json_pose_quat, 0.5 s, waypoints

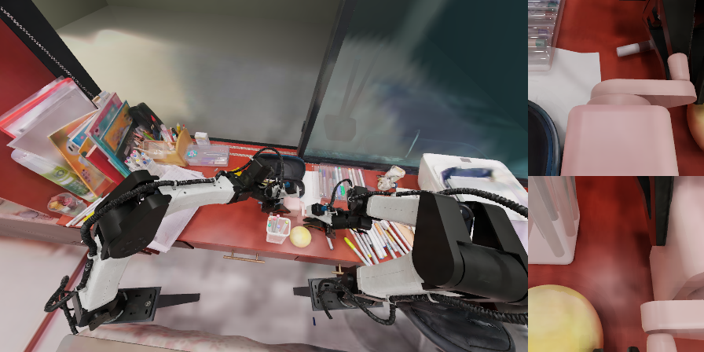R 211 -245 35, 14 80 -58, 99 -17 1, 13. L 273 -180 55, -14 -81 -57, -99 16 1, 49. Camera 17 -62 637, 55 -6 -83, -5 -100 4
{"right": {"position": [0.211, -0.245, 0.035], "rotation": [0.293, -0.678, -0.574, -0.354], "gripper": 0.013}, "left": {"position": [0.273, -0.180, 0.055], "rotation": [0.358, 0.573, -0.674, 0.299], "gripper": 0.049}}

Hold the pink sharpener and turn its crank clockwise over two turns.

{"right": {"position": [0.252, -0.253, 0.096], "rotation": [0.172, -0.623, -0.633, -0.426], "gripper": 0.012}, "left": {"gripper": 0.037}}
